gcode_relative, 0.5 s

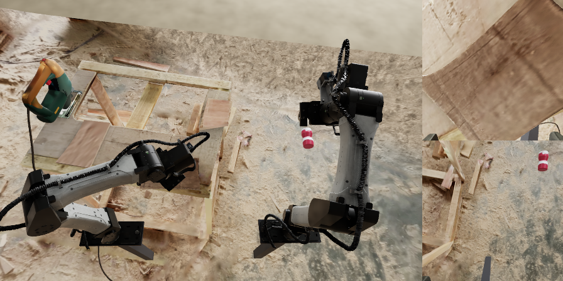R 276 -356 995, 48 -1 -88, -1 -100 1, 94. L 179 112 839, 45 3 -89, -67 -65 -36, 79. Camera -177 -20 1640, 50 -2 -87, -2 -100 1

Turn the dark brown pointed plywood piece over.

T2 G91 G1 X35.9 Y-7.2 Z-1.7 A-5.3 B6.5 C17.1 S78.7
